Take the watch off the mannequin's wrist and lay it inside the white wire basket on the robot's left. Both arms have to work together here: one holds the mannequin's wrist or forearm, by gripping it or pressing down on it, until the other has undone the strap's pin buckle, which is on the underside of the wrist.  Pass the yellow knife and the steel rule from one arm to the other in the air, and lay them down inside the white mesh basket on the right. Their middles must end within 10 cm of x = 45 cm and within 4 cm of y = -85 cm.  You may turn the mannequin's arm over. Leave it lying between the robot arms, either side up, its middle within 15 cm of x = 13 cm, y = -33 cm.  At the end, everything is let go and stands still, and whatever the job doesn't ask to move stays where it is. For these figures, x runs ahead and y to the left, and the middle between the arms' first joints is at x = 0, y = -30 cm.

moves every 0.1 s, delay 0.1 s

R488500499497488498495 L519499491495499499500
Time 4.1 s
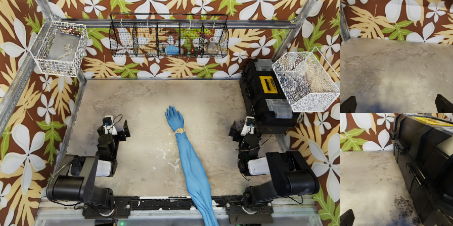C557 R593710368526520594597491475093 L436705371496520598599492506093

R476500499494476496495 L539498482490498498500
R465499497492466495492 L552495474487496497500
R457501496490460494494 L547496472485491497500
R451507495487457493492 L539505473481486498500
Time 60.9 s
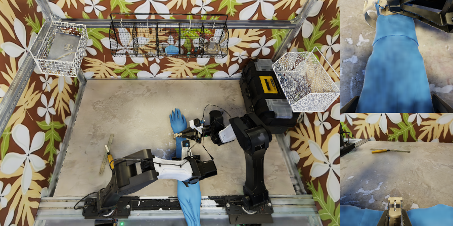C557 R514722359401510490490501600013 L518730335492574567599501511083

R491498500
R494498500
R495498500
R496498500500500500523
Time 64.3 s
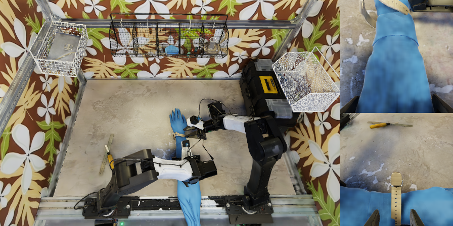C557 R520720359410543491490501599035 L518730335492574567599501511083

R490505499500500495500
R492505499499500495495
R492506500498501495495
R490506500498501495494
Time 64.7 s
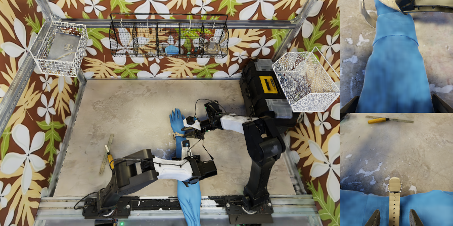C557 R517720360412547491489499599032 L518730335492574567599501511083

R489507498498501494500
R491508497497501494500
R494507498497501496500
R497506499497501497500
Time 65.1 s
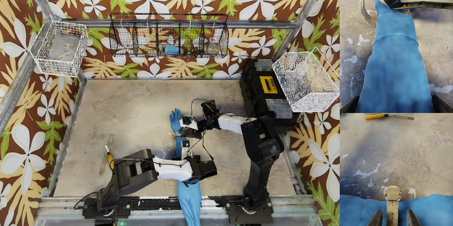C557 R514721360415551492489498599028 L518730335492574567599501511083

R498506498497501498495
R498506498497500498495
R498505497497500499492
R498505497497500499492
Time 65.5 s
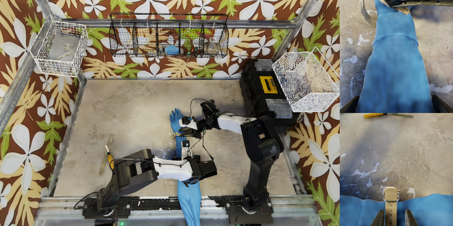C557 R514721360415552492490498599022 L518730335492574567599501511083

R499506497497500499492
R500506498497500499492
R500506498498500500493
R500504499499500500495
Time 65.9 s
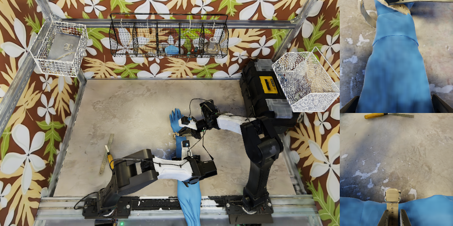C557 R514721360416553491490500599010 L518730335492574567599501511083

R500502499500500500495
R500501500500500500495
hold
hold
